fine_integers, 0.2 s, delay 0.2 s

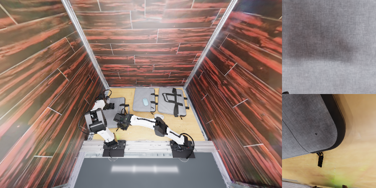R 136 259 81, 1 41 -91, -36 -85 -38, 29. L 347 425 88, 30 3 -95, 9 -100 0, 89. Camera -118 52 907, 63 1 -78, 1 -100 -1
13562,25933,8081,-26767,5071,899,2882,34702,42463,8820,-30859,-1423,-4827,8901

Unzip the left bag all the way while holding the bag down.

12680,29953,4000,-25693,5364,1408,2490,34482,42366,3873,-30901,-1441,-4697,8983
